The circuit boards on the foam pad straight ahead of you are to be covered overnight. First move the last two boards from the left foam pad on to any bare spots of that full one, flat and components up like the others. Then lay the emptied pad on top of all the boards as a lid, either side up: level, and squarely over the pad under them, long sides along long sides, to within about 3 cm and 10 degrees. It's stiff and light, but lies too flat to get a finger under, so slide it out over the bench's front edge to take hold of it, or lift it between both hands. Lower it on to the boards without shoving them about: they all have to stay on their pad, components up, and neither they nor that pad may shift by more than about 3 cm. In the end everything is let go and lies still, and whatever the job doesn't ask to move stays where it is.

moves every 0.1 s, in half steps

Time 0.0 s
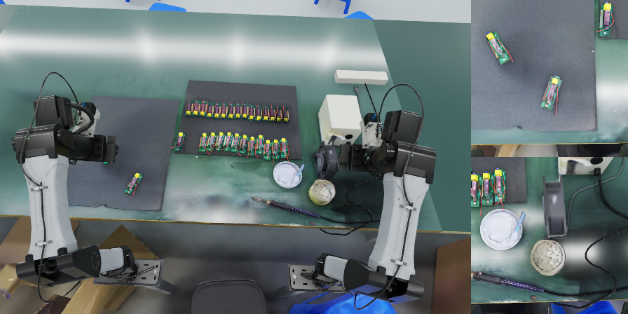C561 R587672341502588547600501495092 L408673347500589546600500499092

L491516509502496500460
L481532517504492501460
L465562531506484501479
L450578537510476501500
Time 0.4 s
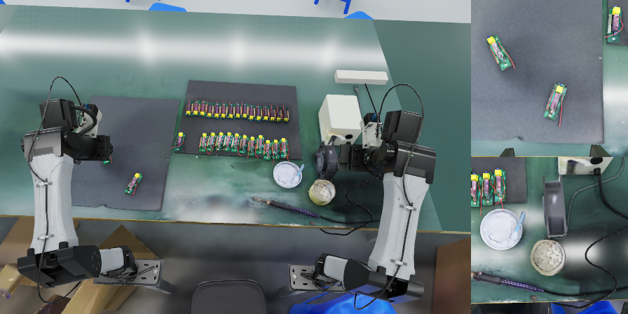C561 R587672341502588547600501495092 L406680351500588547600500501052

L440596540512468502500
L433604543512464502500
L429608542510462501500
L427612544510462501500
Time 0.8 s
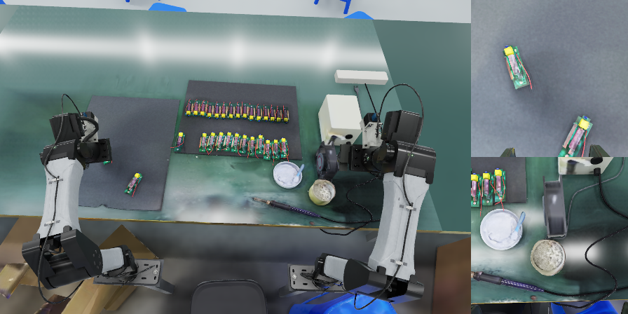C561 R587672341502588547600501495092 L395700362489583555598501518051

L426624548508460499500
L427630546506460499500
L429620540504462499500
L432610535504464499500
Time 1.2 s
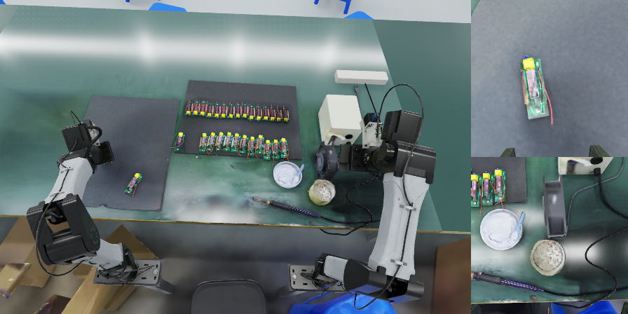C561 R587672341502588547600501495092 L384721372479579557594499535051

L446582526504468499500
L457562516502474498500
L471530506502482500500
L480510501502488500500
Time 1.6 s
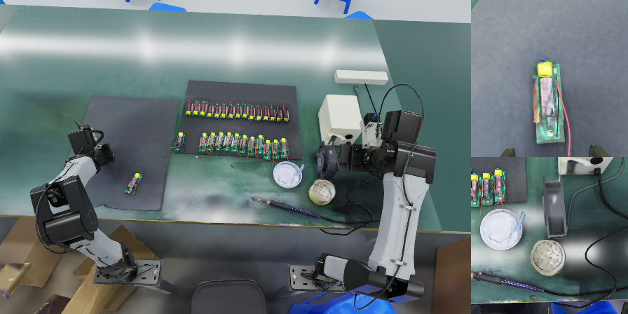C561 R587672341502588547600501495092 L379731376474579556590498544051

L484502498502492500500
L486500500502492500500
L488500500502494502500
L488500500502494502500
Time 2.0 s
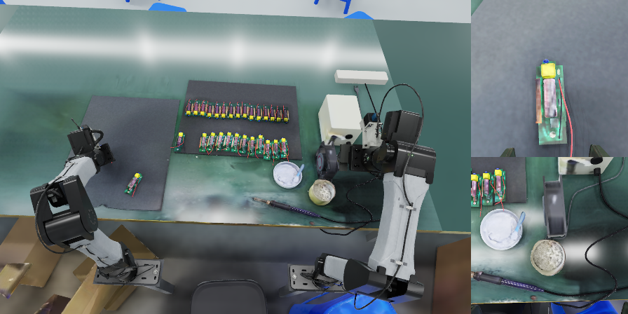C561 R587672341502588547600501495092 L378731376473578556589498545051

L490500499
L494502497
hold
hold
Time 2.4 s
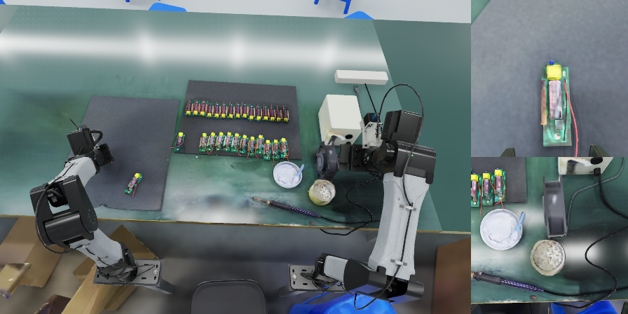C561 R587672341502588547600501495092 L377731375472578556588499547051

hold
hold
L494514513
L488526527500498500500
L480544538
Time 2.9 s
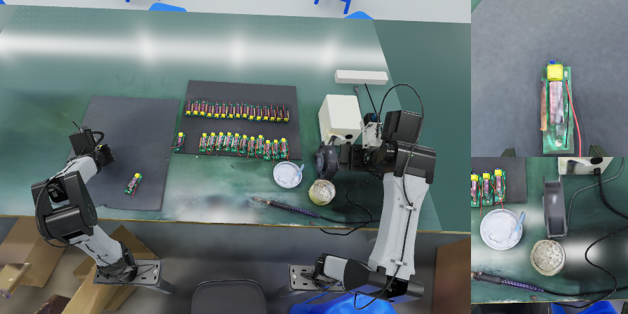C561 R587672341502588547600501495092 L376736377472579554588499547051

L474542551
L472524556
L474512555508498503500
L480492542508498503500
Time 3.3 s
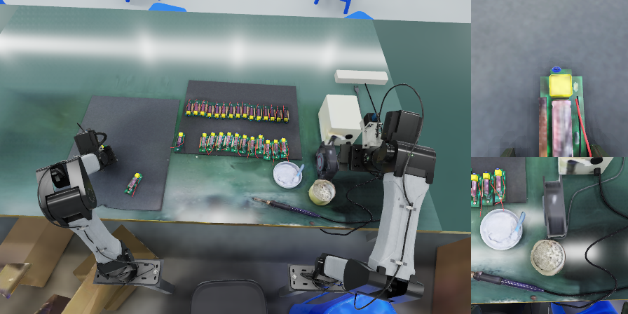C561 R587672341502588547600501495092 L374745382472580553588499548051

L485482532508498503500
L490480525506500501500
L491480521
L491480521
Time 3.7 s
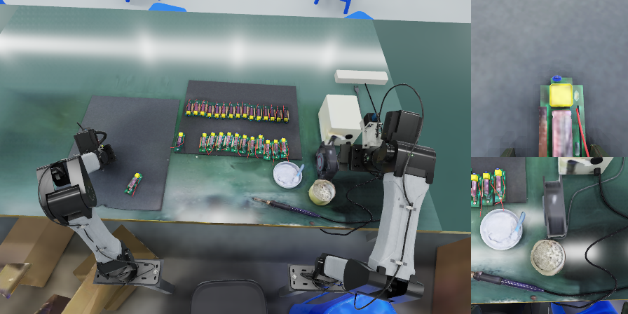C561 R587672341502588547600501495092 L373745383471580553587499549051

L491480521
L496484516
L499490510
L502496502
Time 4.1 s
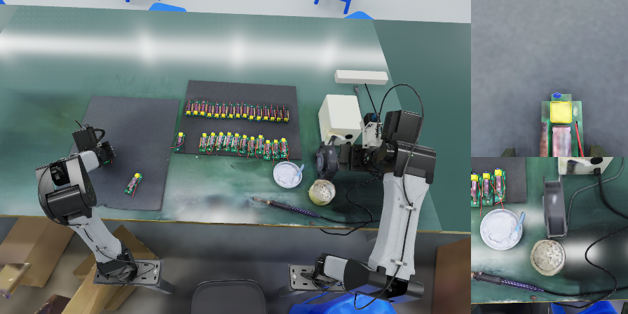C561 R587672341502588547600501495092 L372743385470578555587499549051

hold
hold
hold
hold
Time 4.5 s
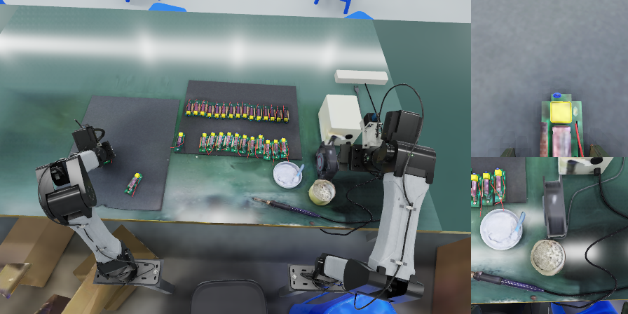C561 R587672341502588547600501495092 L372743385471578555587499549051

L500498500500500500460
L500498502500500500460
L500498502500500502470
L500498502500500502484
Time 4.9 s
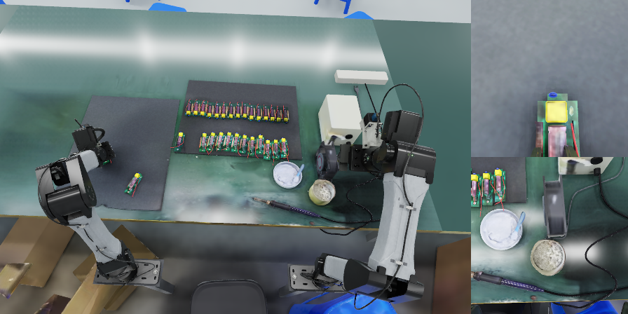C561 R587672341502588547600501495092 L372743385471579554587499549017

L500500500500500500484
L502500502500500500484
L502478502
L502458500
L524426514504510503490
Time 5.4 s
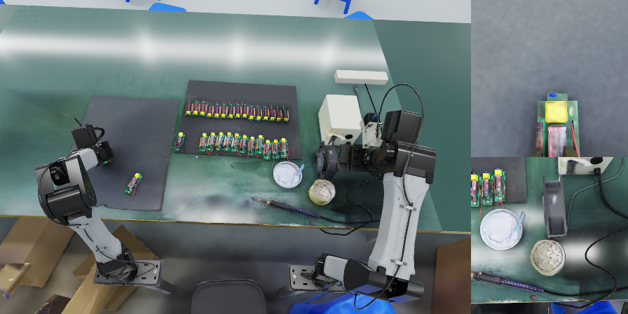C561 R587672341502588547600501495092 L372742384472581552587499549017

L547396527508522503490
L587400555514542504490
L626420577516560504490
L654458577508572501490
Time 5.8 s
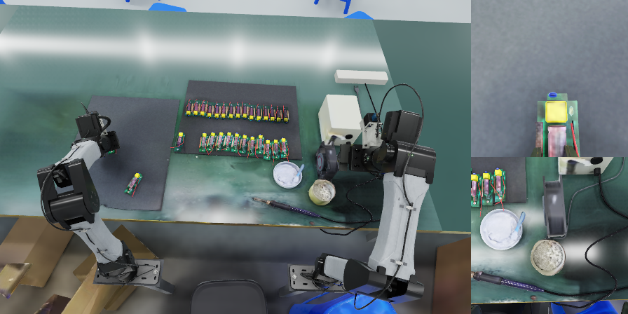C561 R587672341502588547600501495092 L381731391478579557593499537017

L664478570504576501490
L661488572504578501490
L664502566500578500490
L665508562498580500490
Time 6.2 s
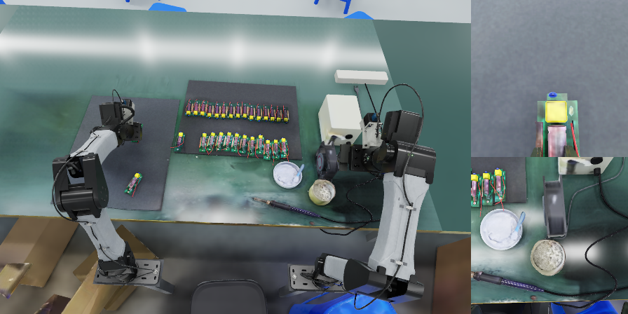C561 R587672341502588547600501495092 L410728404505579561600498495017

L664502564500580500490
L664498564504580501490
L666496565504580499490
L663498558504578499490
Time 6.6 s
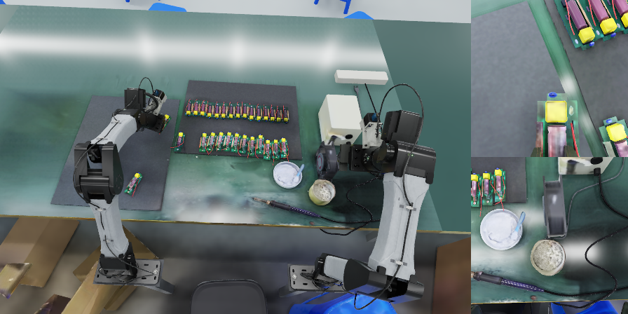C561 R587672341502588547600501495092 L431729414524580555593498462017

L658498555505576497490
L633518544507566497490
L612538537507558497490
L575558515504540499490
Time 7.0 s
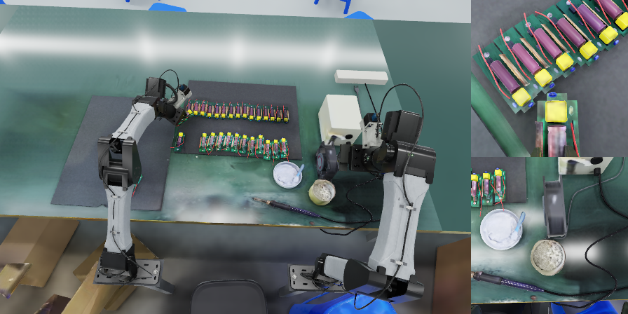C561 R587672341502588547600501495092 L453732424542579544574498433017

L546566503502526498490
L527556496503516496490
L520554491501512496490
L519552483494510497490
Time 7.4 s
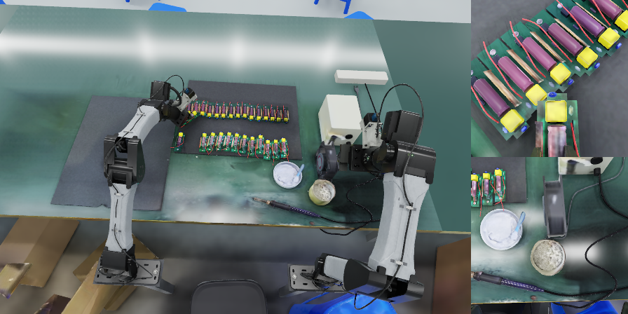C561 R587672341502588547600501495092 L456737426545577545571500429017

L515550478492510499490
L515540480492508499490
L515532480494508497490
L515532482494508497490
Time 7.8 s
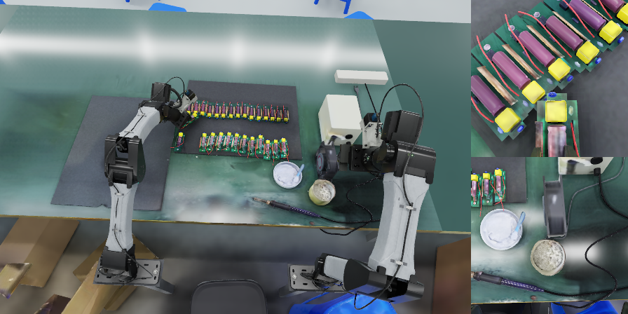C561 R587672341502588547600501495092 L456739426545577544570500429017

L515532480494508497490
L514524484494506499490
L512516490496506499490
L509508495
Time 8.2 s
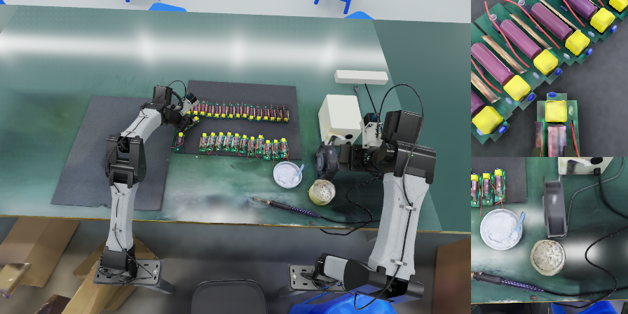C561 R587672341502588547600501495092 L458742424547578541568498427017

L505502497
hold
hold
hold
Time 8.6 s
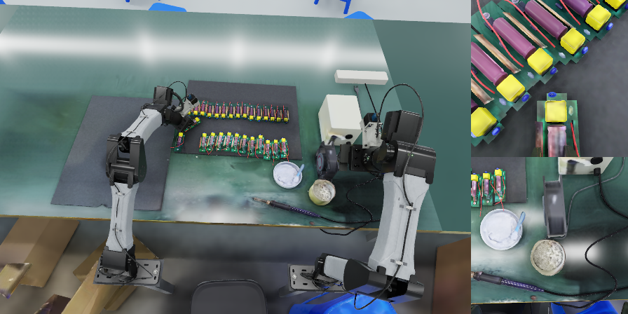C561 R587672341502588547600501495092 L458743424548578540567497426017

L498496502
L498496502
L500496502
L500496502
L500496502
L498496502
L499496504
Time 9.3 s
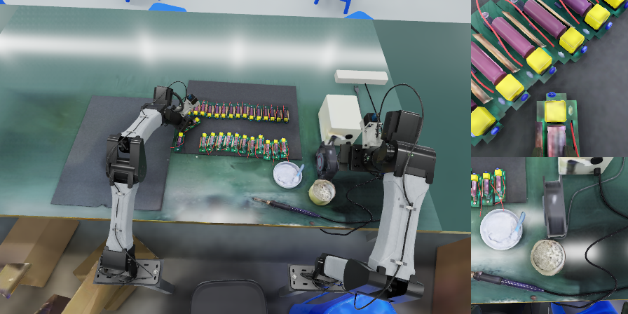C561 R587672341502588547600501495092 L458743423548578540567497426016

L499496504
L499496504
L499496504
L499496504
L499496504
L499496504502498500519
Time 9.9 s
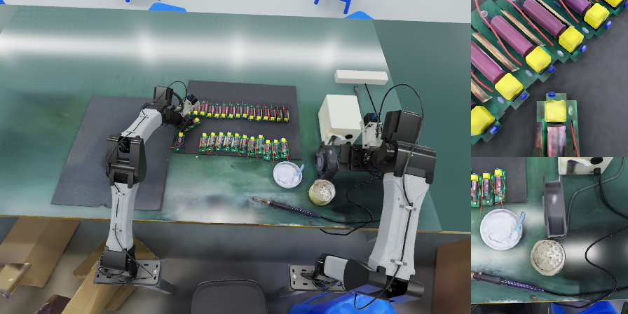C561 R587672341502588547600501495092 L458743423548579540567497426017

L499496504502498500519
L499498504502498500515
L499498504
hold
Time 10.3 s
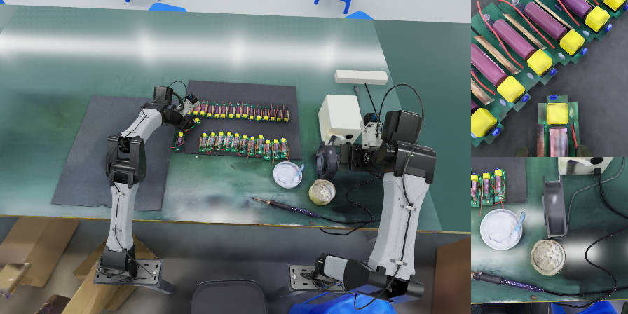C561 R587672341502588547600501495092 L458742424548578540567497426033

hold
L498482500
L498466500
L498442500
L499422504
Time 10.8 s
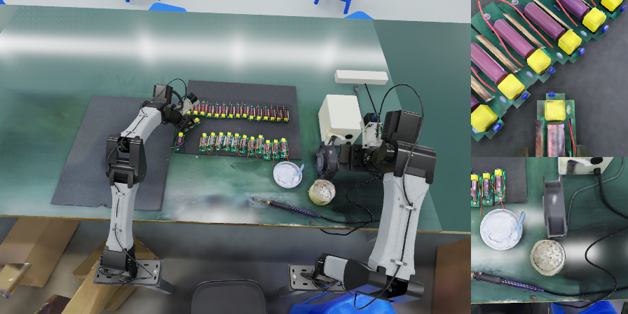C561 R587672341502588547600501495092 L458740423547579538567496426033

L491398493504496501500
L483380481506494501500
L464392454506488501500
L447404436508484501500
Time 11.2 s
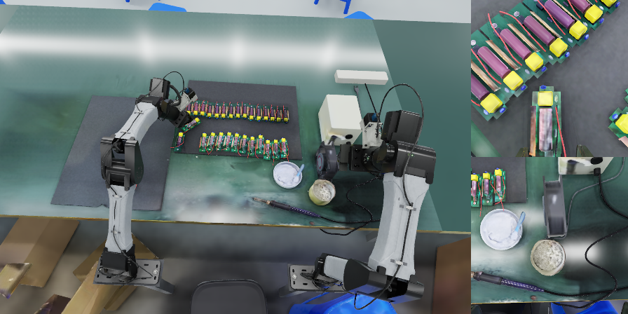C561 R587672341502588547600501495092 L456729418546580539569496428033

L429440405499478504500
L409472392493474505500
L397492378491470507500
L395492372491470507500
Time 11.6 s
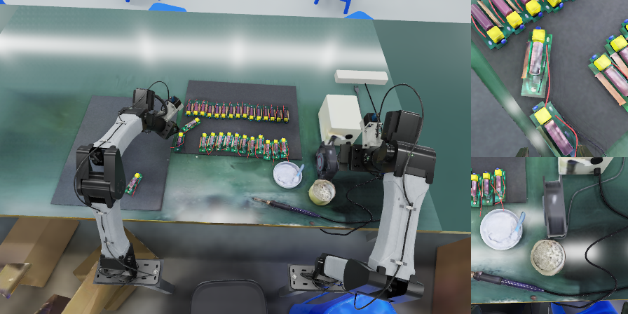C561 R587672341502588547600501495092 L444726400539582541577495437033

L398490368493470507500
L400488370495470507500
L400496370495470507500
L400502368495472509500
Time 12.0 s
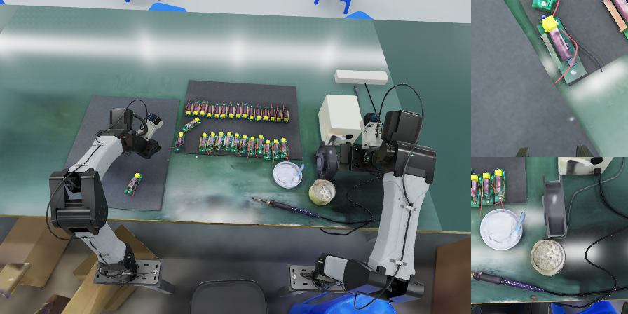C561 R587672341502588547600501495092 L428725379530585543586495450033

L402508366493472509500
L405512365493474509500
L412516370493478507500
L419520377493484507500
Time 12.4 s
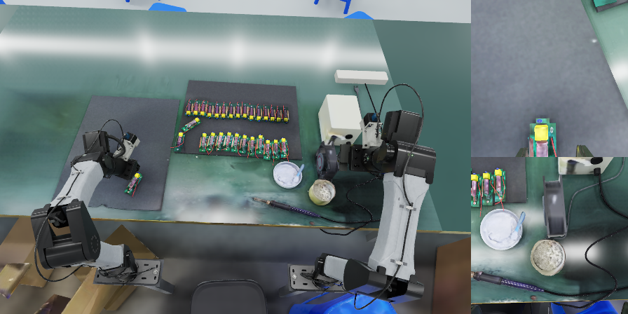C561 R587672341502588547600501495092 L412726359520588544594496466033

L442518401493490507500
L461516422495496505500
L483510451
L495510467
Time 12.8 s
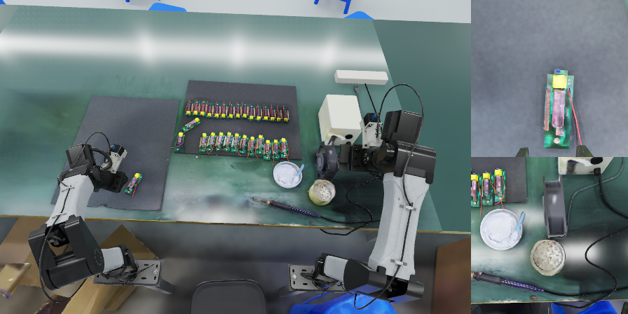C561 R587672341502588547600501495092 L405727350515589544596498471033

L501508478
L503510478
L503508478
L503508478
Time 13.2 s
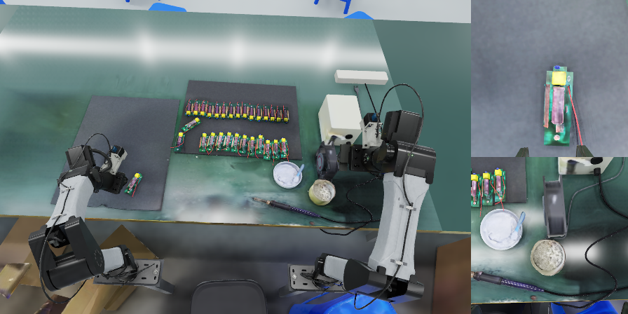C561 R587672341502588547600501495092 L405728348515589543595498470033

L502506484
L503502492
L505502497
L504500499
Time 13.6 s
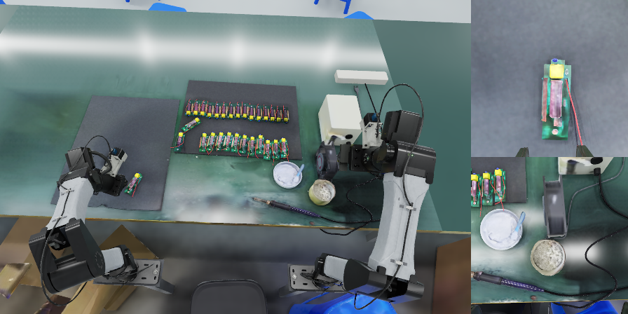C561 R587672341502588547600501495092 L405728347515589542595498469033

hold
hold
hold
hold
